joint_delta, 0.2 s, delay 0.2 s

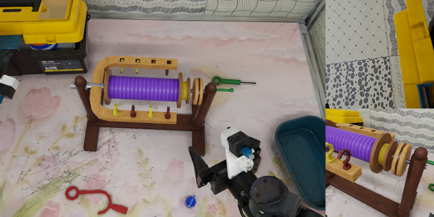R joints 54 28 27 -15 28 7, 209 -144 233, 86 43 -26, 44 -90 0, 88. L joints 23 106 51 67 64 90, 453 337 239, 75 -66 10, 20 7 -98, 88. Camera -3 -11 843, 43 -4 -90, -1 -100 4

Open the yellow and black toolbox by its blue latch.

L500502501502500499500
